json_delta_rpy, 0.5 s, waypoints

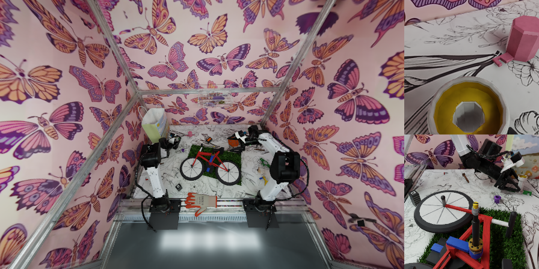R 333 -134 234, -1 97 -24, 100 1 1, 93. L 520 299 33, 83 -39 -39, -42 -91 1, 44. Camera -116 49 883, 64 1 -77, 0 -100 -2

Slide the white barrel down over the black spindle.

{"right": {"position": {"x": 0.0, "y": 0.0, "z": 0.1}, "rotation": {"roll": 0.1, "pitch": -0.1, "yaw": 0.0}}, "left": {"position": {"x": 7.0, "y": 1.4, "z": 2.8}, "rotation": {"roll": 0.0, "pitch": -0.4, "yaw": 1.2}, "grip": 0.48}}
